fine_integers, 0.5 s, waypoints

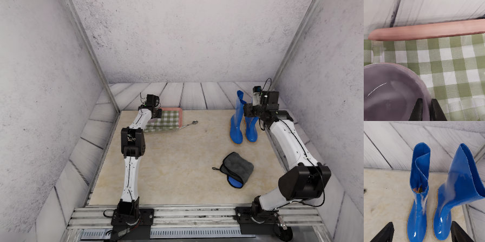R 455 -318 314, 83 -6 -55, 0 -99 10, 68. L 625 237 94, 62 -6 -79, -11 -99 -1, 9. Camera -149 63 886, 67 0 -75, -1 -100 0
45542,-31822,31378,26893,726,14354,6758,62528,23747,9355,29365,-1656,10171,860

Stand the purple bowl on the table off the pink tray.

45543,-31826,31379,26893,725,14354,6764,58172,23680,17369,28851,-1550,11356,0
